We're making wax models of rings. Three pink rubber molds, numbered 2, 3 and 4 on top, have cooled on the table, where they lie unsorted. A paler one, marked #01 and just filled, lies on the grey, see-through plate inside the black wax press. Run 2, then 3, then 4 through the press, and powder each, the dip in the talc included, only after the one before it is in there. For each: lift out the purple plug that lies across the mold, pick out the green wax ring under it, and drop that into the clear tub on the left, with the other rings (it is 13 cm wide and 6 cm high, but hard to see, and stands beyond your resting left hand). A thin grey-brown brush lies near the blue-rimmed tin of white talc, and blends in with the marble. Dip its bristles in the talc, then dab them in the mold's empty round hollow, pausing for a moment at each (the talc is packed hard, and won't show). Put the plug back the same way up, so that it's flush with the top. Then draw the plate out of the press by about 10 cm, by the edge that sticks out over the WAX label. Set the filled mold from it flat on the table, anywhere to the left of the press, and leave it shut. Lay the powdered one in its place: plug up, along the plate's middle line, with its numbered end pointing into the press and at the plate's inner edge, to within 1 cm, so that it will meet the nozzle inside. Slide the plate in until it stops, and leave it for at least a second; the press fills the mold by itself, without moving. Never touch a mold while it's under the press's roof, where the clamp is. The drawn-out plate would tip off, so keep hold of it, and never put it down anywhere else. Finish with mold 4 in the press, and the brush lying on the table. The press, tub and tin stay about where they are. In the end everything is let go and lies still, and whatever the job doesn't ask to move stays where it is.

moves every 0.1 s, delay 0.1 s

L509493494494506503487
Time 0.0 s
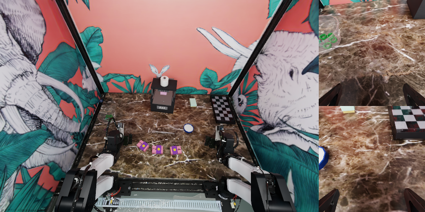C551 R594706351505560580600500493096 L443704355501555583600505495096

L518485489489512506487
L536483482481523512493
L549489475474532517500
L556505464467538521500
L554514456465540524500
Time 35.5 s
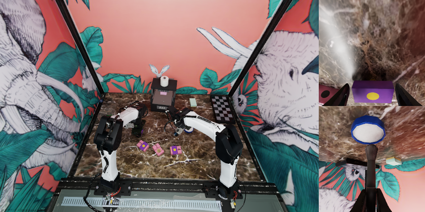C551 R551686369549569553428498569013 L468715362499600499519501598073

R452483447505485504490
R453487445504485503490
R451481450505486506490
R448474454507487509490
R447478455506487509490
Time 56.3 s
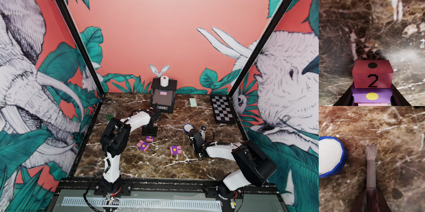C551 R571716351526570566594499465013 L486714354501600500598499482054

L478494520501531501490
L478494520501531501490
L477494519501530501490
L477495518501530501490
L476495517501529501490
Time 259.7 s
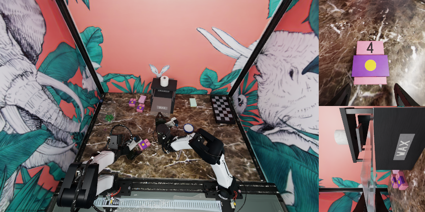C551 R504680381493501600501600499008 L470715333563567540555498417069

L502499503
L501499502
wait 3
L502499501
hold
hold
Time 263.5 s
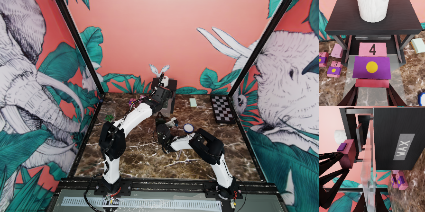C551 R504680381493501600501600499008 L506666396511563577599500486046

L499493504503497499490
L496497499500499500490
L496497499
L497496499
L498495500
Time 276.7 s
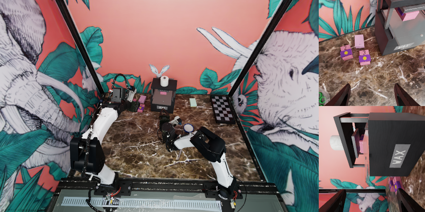C551 R509683384491502600502600499074 L462667389529566569593499462070

R500497500
R500497500
R500497500
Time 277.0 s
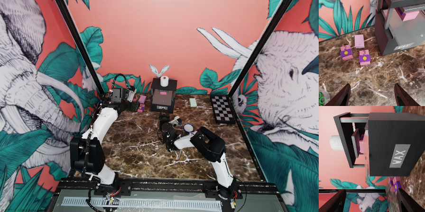C551 R509683384491502600502600499074 L462667389529566569593499462070

done
